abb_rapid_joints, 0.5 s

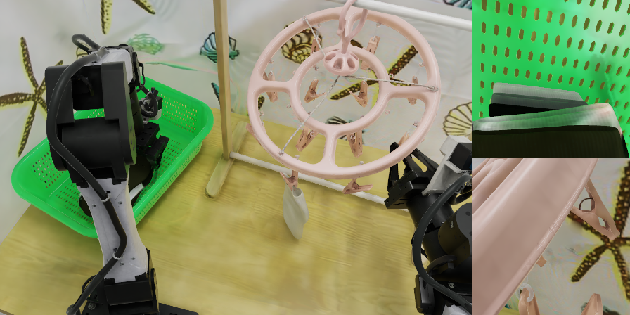R joints 8 43 9 42 -16 19, 288 -142 242, 90 41 13, 43 -86 -28, 23. L joints 22 105 75 -62 1 28, 300 351 56, -3 -1 -100, -11 -99 1, 92. Camera -222 12 780, 62 14 -77, 24 -97 1
T_ROB_R: MoveAbsJ [7.6,43.1,9.2,41.5,-15.9,18.6], vmax, fine, tool0;
T_ROB_R: g_MoveTo 22.5;
T_ROB_L: MoveAbsJ [21.8,105.3,74.8,-61.6,0.7,28.2], vmax, fine, tool0;
T_ROB_L: g_MoveTo 91.8;

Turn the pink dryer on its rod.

T_ROB_R: MoveAbsJ [29.1,19.6,11.3,15.3,4.6,8.6], vmax, fine, tool0;
T_ROB_R: g_MoveTo 21.3;
T_ROB_L: MoveAbsJ [21.4,105.2,74.9,-61.7,0.8,28.3], vmax, fine, tool0;
